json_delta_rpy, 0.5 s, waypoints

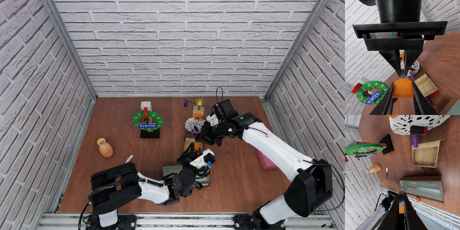R 302 -61 207, 17 60 -78, -22 -75 -62, 10. L 264 -43 199, 96 -28 -1, -22 -74 -63, 33. Camera -108 50 896, 62 0 -79, 0 -100 0

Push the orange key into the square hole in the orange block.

{"right": {"position": {"x": -3.6, "y": -10.0, "z": 13.0}, "grip": 0.27}, "left": {"position": {"x": 0.0, "y": -0.1, "z": -0.7}, "rotation": {"roll": 0.2, "pitch": 0.1, "yaw": 0.0}, "grip": 0.25}}
